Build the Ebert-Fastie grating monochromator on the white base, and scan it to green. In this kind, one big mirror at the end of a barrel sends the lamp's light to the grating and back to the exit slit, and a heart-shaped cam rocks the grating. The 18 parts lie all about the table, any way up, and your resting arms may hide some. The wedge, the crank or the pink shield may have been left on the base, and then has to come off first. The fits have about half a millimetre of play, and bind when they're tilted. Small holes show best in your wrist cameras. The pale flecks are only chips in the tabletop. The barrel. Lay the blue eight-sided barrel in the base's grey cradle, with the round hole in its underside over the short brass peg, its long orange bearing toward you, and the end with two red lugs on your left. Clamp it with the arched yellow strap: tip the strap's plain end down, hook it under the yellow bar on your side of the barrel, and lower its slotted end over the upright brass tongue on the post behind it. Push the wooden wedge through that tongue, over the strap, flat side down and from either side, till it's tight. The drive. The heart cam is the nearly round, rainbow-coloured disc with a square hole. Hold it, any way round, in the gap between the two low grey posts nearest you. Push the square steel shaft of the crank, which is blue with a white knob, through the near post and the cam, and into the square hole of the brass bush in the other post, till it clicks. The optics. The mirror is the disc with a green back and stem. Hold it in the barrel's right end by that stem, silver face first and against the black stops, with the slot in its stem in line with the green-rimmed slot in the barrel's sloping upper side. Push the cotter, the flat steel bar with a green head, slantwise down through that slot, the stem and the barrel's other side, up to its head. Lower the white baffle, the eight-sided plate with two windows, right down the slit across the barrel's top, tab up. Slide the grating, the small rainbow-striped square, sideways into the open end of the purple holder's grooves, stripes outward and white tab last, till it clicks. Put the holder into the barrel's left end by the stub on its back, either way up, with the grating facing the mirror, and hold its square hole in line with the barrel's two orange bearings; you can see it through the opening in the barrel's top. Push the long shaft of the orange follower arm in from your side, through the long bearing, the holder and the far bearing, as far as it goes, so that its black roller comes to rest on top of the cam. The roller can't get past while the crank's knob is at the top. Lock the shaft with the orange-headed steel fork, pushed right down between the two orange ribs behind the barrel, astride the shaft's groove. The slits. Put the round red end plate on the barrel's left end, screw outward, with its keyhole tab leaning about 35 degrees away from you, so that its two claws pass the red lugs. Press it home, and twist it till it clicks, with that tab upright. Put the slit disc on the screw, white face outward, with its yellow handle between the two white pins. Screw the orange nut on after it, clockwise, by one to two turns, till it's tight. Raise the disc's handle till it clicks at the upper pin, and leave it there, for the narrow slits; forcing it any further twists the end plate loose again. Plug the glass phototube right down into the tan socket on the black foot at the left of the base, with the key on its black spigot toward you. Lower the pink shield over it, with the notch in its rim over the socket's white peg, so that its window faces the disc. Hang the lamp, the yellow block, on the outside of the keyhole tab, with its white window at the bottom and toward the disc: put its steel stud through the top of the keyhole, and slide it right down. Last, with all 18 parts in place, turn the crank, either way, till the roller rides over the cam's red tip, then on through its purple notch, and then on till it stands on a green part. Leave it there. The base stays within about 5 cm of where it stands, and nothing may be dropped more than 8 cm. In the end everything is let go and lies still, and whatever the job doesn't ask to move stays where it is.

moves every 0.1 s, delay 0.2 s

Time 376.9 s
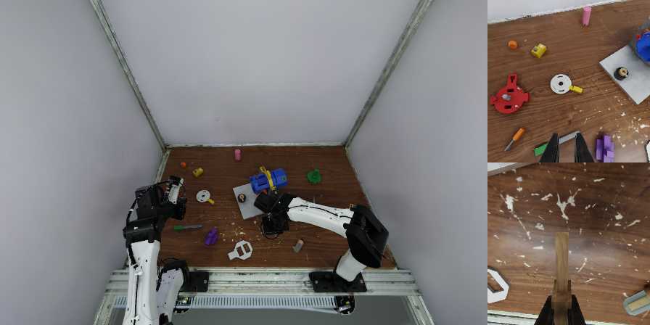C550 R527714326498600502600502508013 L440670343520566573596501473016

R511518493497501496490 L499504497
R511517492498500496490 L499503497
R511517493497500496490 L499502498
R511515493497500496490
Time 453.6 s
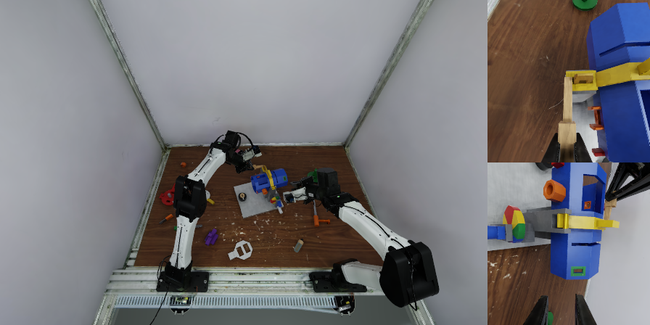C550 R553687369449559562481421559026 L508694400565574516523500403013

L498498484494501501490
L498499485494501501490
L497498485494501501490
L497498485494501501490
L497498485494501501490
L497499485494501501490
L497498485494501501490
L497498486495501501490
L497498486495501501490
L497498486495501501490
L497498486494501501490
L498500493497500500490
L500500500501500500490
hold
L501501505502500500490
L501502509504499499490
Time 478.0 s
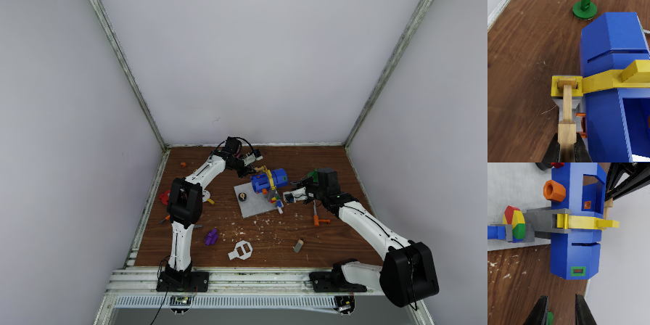C550 R553687369449559562481421559026 L511695396568570521528502404013

L509498502
L508498502
L508498502
L509498503
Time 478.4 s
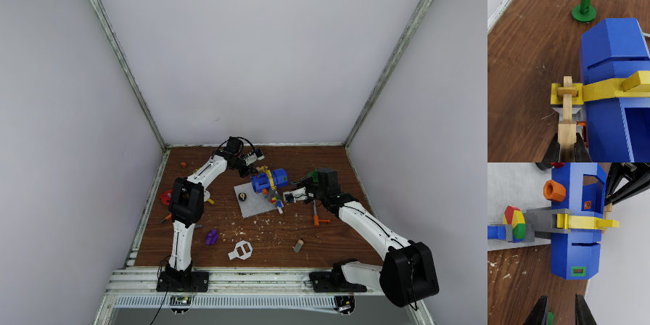C550 R553687369449559562481421559026 L513695397569569521527502404013

L510498503
L510498503
L510498503
L510498503
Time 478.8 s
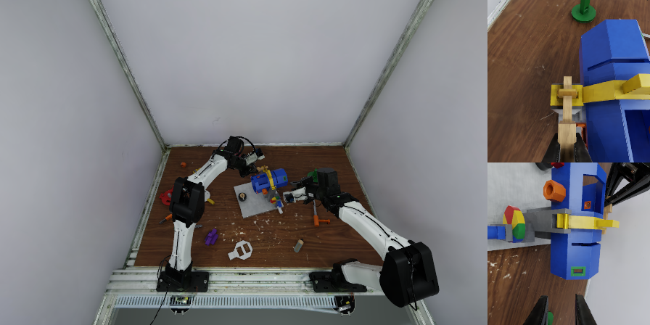C550 R553687369449559562481421559026 L513695397569570520528500404013

L511498503
L511498503
L510498504
L510498503
L510498503
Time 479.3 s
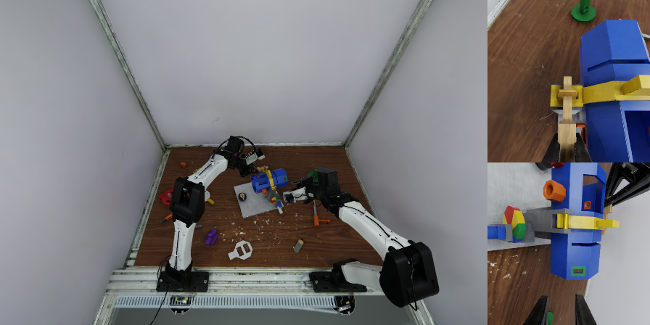C550 R553687369449559562481421559026 L514695397569570520528500404013

L510498504
L510498504
L510498503
L510498503
L510498503
L510498503
L510498503
L509499503
L508499503
L508499503
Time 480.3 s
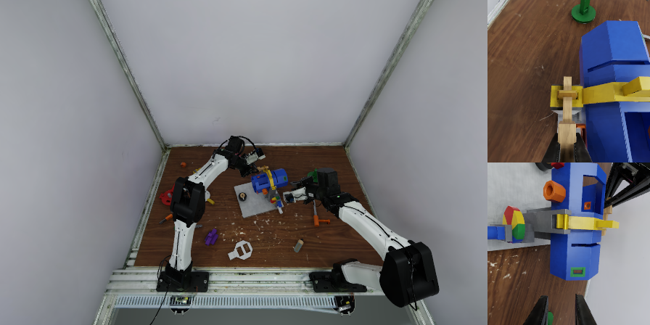C550 R553687369449559562481421559026 L514695397569570520528500404013

L508499503
L508499503
L508499503
L508499503
L508499503
L508499504
L508499503
L508499503
L507499503
L507499503
L506497502501500504490
L504495501499501509490
L505495501499501509490
L504497501501500506490
L502497500502500504490
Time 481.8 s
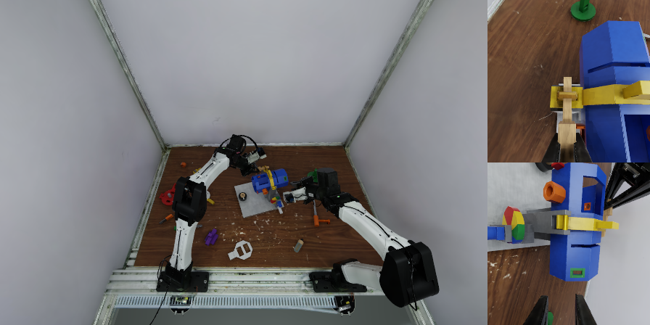C550 R553687369449559562481421559026 L515694397566573518527499404013

L502498500502500503490
L503497500502500503490
L503497500
L503498500
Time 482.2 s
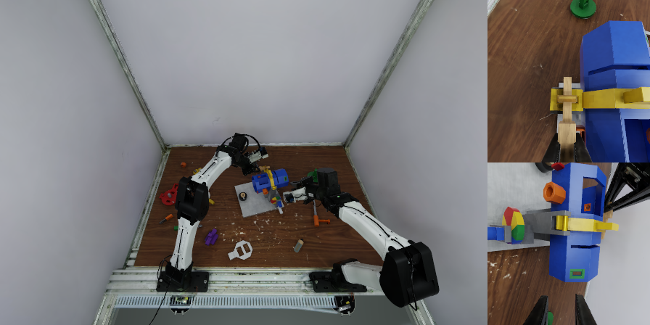C550 R553687369449559562481421559026 L516694397564574518527499404013

L503498500
L502498500
L502498500
L502498500
L502498500
L502498500
L502498500
L502498500
L502498500
L502498500
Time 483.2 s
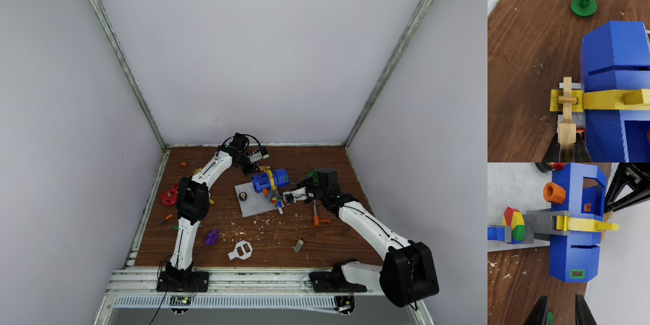C550 R553687369449559562481421559026 L516694397564575518527500404013

L502498500
L502498501
L502498501
L502499501
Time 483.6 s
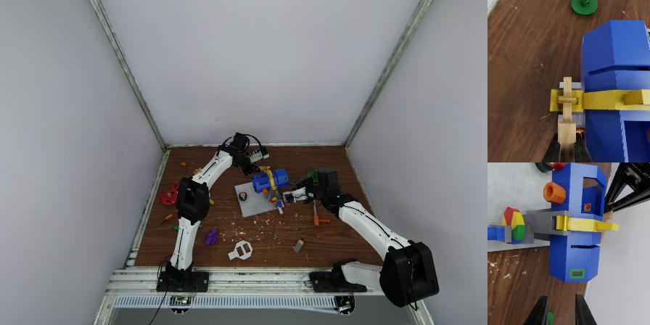C550 R553687369449559562481421559026 L516694397563576518527501404013

L501499500
L501499500
L501499500
L501498500
L501499500
L501499500
L501500500500500500514
L500501500500500500510
L499502500500500501508
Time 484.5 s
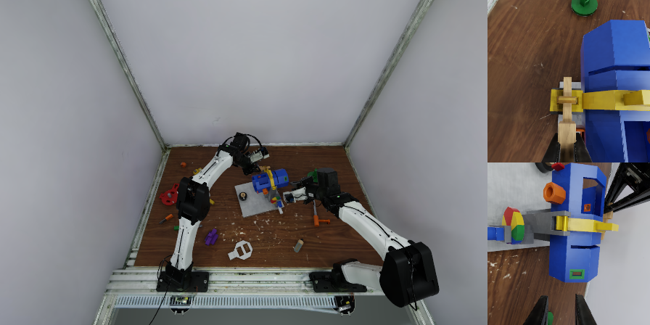C550 R553687369449559562481421559026 L516694397563576518527501404014

L483514501496496505500
L477520500493495507500
L475520500492494507500
L471521504493492508500
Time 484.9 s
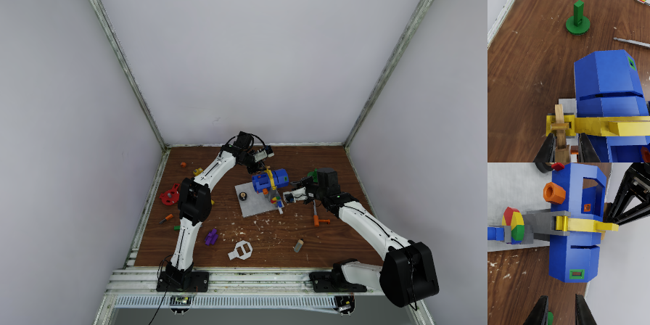C550 R553687369449559562481421559026 L523689397568571519521505402023

L467521507494491509500
L466521509494490509500
L466522509494490509500
L466522508494490510500
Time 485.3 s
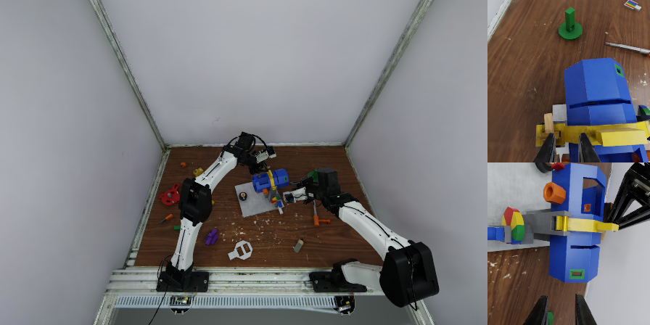C550 R553687369449559562481421559026 L526688395570569516519504402023

L465522508493490510500
L465523508493490510500
L465523508493490510500
L465523508493490510500
L465523508493490510500
L464523508493490510500
L467523506493490510500
L471521505494491509500
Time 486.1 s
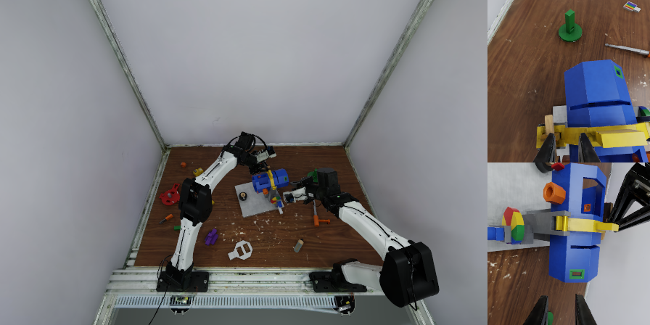C550 R553687369449559562481421559026 L525688395571569517519504402023

L478519501495493509500
L480518500495494508500
L480518500495494508500
L480518500495494508500
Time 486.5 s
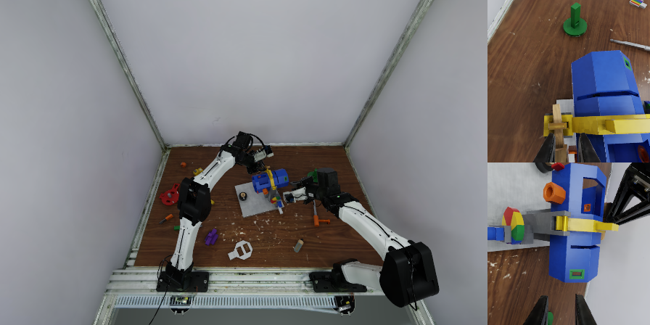C550 R553687369449559562481421559026 L523689397569570518521504402023

L480518500495494508500
L480518500495494508500
L480518500495494508500
L481517499494494508500
L482516500495495507500
L482516500495495507500
L483516500495495507500
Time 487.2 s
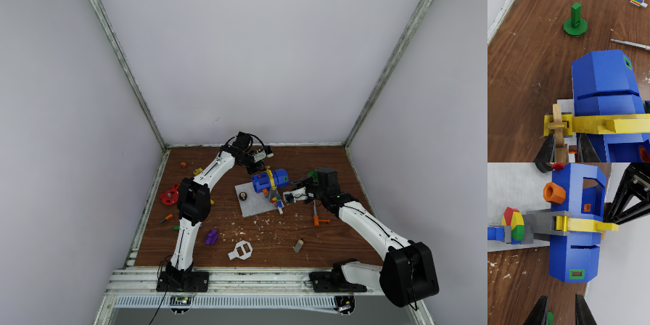C550 R553687369449559562481421559026 L523689397569570518521504402023

L483516500494495507500
L483516500494495507500
L483516500495495507500
L483516500494495507500
L483516500494495507500
L483516500494495507500
L483516500494495507500
L500500500500500500500
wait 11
R500484503495504504537 L500490499
R499467506491509507537 L500480499
R496462509487513511520 L501471498
R494470509483516512500 L504465499
R493490505478518512500 L505463499503501496500
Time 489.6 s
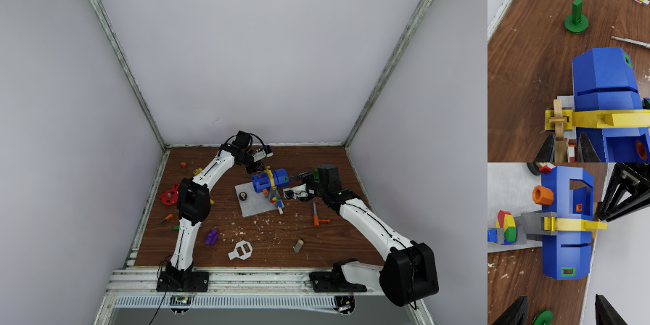C550 R552680370449558563487422561063 L520688396567572518523504403023

R493500505475519512500 L502466498504501495500
R494500506477521512500 L495472497503499495500
R493498508478522513500 L489466498505497493500
R492498508480522513500 L486459497507496492500
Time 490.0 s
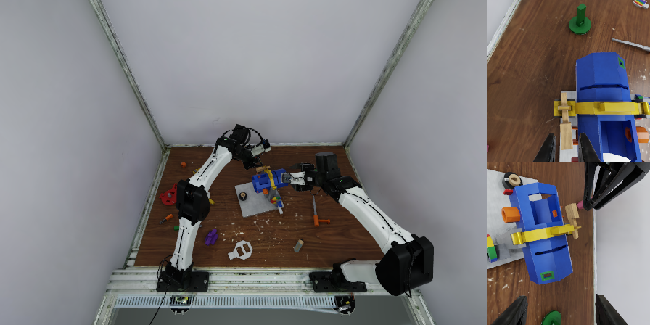C550 R549673374451562561506432573064 L517681397564574520526504403023

R491499509480522513500 L486453496508496492500
R491500509480523512500 L486450498510496491500
R491500510481523512500 L484453497509496492500
R491502509483522511500 L479458493508494492500
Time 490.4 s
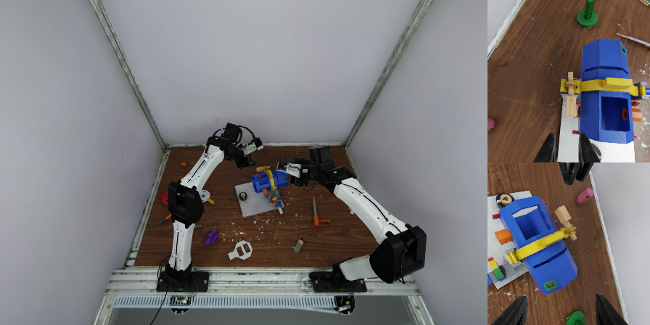C550 R545671377454567559529448581064 L508676395562575524534502406023

R493503508484520510500 L477458493508493493500
R494504507486518508500 L479459492508494493500
R493503508487517508500 L479458492509494493500
R492503507488517507500 L477463489508493493500
